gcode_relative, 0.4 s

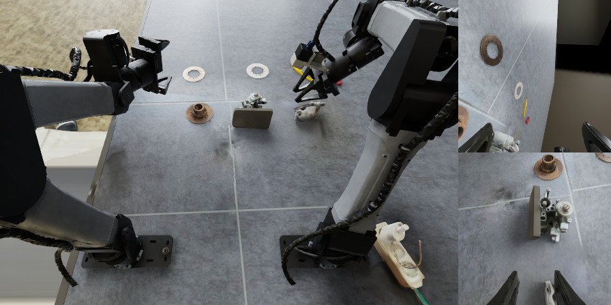R 388 -200 135, -3 67 -74, 100 -3 -7, 39. L 461 165 184, 86 -40 -31, 29 -12 95, 93. Camera -46 -4 560, 50 0 -87, 0 -100 0

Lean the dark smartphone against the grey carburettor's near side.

M2
